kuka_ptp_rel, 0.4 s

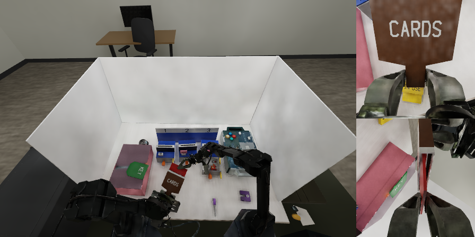R joints 24 26 18 -106 -77 -73, 269 65 202, -44 84 -32, -57 2 82, 3. L joints -82 -12 70 59 41 72, 147 128 124, 57 -2 -82, -34 -92 -21, 30. Camera -123 36 1010, 69 4 -72, 3 -100 -3

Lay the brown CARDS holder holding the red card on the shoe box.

R: PTP_REL {A1 0.85, A2 0.07, A3 1.23, A4 0.87, A5 0.91, A6 -1.12}
R: GRIP(0.0)
L: GRIP(15.8)
